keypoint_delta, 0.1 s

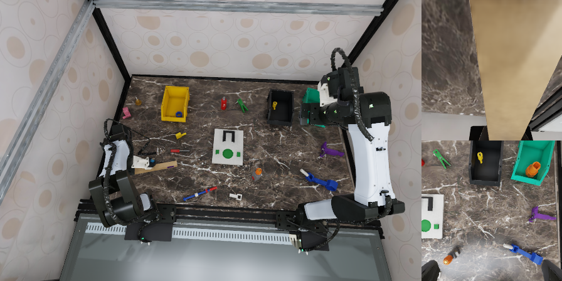R 339 623 413, 4 88 47, 100 -1 -6, 94. L -358 902 326, -29 95 -10, 21 -4 -98, 20. Camera 978, 0 89 47, 100 0 0

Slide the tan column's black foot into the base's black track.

R500500500500500499500500500 L500494503492501528500498489
